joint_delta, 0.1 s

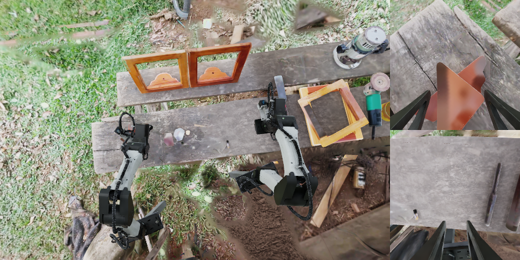R joints -25 76 52 -58 -4 -12, 222 -403 103, 16 -1 -99, -23 -97 -3, 37. L joints -27 116 74 -32 -30 -57, 409 193 39, 44 33 -83, 57 -82 -3, 93. Camera 154 -36 1093, 17 -7 -98, -38 -92 0

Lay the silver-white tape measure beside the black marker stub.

R696518500496545792501 L499397523383512523501
